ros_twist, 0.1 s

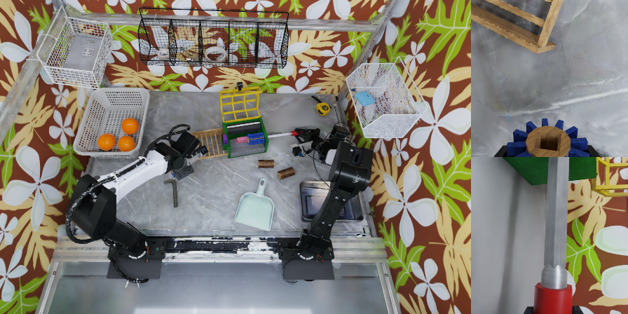R 476 -317 69, 70 65 -28, 30 9 95, 24. L 294 162 98, 39 7 -92, -78 -50 -37, 48. Camera -161 -26 981, 49 -2 -87, 0 -100 2

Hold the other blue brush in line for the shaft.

right_twist: {linear: {x: 0.000, y: 0.000, z: 0.000}, angular: {x: 0.00, y: 0.00, z: 0.00}}
right_gripper: {position: 0.018}
left_twist: {linear: {x: 0.024, y: -0.086, z: 0.009}, angular: {x: 0.05, y: -0.08, z: -0.15}}
left_gripper: {position: 0.005}
